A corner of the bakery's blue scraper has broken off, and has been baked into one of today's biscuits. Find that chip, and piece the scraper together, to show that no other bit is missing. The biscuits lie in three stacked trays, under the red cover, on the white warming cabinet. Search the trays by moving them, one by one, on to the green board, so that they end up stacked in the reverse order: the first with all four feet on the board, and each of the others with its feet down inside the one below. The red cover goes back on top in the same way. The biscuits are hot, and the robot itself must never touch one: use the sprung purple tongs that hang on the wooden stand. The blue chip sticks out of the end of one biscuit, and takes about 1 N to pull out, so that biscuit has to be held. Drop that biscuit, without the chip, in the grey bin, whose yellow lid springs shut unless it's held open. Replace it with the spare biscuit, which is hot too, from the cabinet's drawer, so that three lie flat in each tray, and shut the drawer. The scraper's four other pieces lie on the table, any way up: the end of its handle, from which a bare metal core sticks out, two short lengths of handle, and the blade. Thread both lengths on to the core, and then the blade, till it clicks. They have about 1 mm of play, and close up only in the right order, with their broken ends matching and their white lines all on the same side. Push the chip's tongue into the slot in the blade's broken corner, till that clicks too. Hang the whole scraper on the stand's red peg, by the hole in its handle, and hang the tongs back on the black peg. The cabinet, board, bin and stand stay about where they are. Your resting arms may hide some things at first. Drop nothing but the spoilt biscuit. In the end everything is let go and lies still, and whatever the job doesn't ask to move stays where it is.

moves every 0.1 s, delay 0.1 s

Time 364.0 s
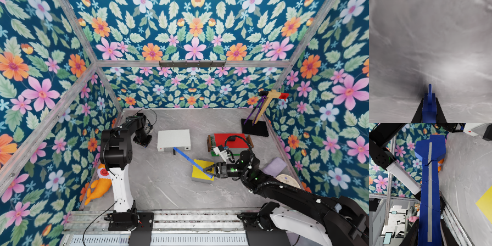C550 R521656309402517506518594529025 L434701365500600498596500473012

L501498504501500500489
L502484503
L502470503
L504456503502502500490
L505445506503503500490
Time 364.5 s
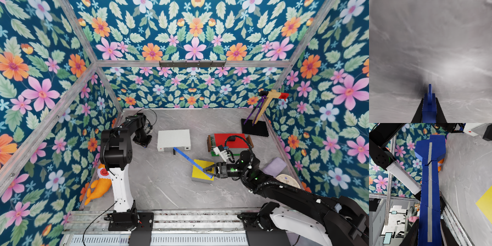C550 R521656309402517506518594529025 L434699364500600497596499473012

L509445503504509500490
L513451498503514500490
L517462491502520500490
L520467491503524500490
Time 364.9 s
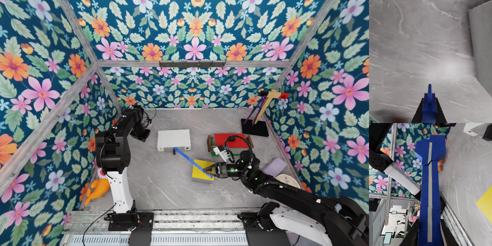C550 R521656309402517506518594529025 L435685365500600501594501467012

L523471493504527500490
L523475493505528500490
L522479491504528500490
L522482490504528500490
